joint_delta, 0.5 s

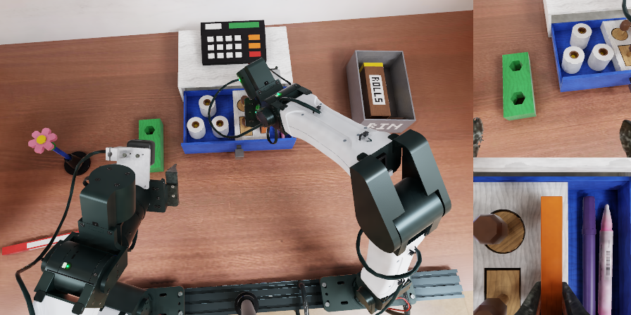R joints 27 116 81 -31 12 26, 431 -61 77, 45 -1 -89, -2 -100 0, 12. L joints -20 44 37 -33 -8 -7, 259 184 212, 76 -12 -64, -15 -99 1, 89. Camera 72 30 786, 32 -2 -95, -7 -100 0

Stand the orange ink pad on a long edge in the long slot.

R487550556456471497488 L500500500500500500501
